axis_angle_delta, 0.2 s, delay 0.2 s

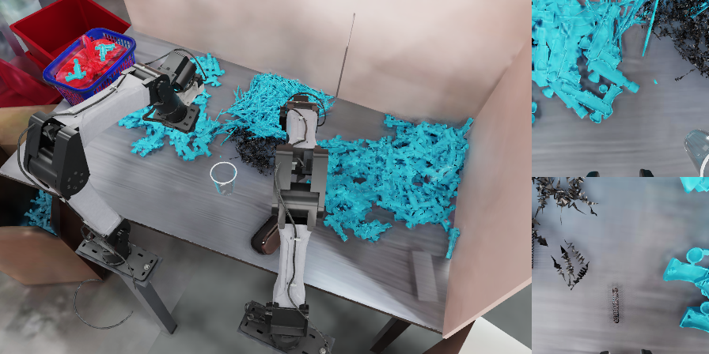R 374 -89 65, 0 0 -100, 18 -98 0, 19. L 336 202 170, 36 1 -93, 1 -100 0, 25. Camera -234 -290 1001, 51 24 -83, 42 -91 0

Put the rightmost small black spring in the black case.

right position: 0.4 0.4 -0.9; rotation: 0.47 -0.88 -0.05 1.6; gripper: 1.9
left position: 0.0 0.0 0.0; gripper: 2.4
